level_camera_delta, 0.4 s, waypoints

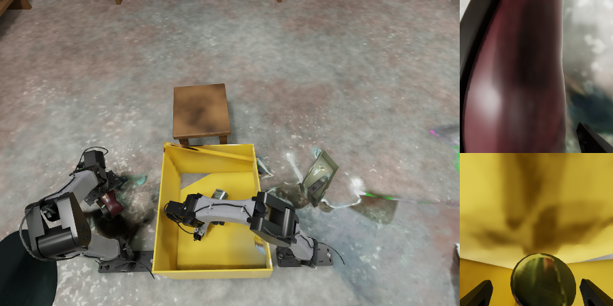R -56 877 267, 25 85 47, -90 2 44, 88. L -525 895 334, -42 90 10, 62 20 76, 92. Camera 945, 0 87 50, 100 0 0

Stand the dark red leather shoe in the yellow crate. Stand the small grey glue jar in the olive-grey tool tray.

R496505506501501502501 L500508496500501501500
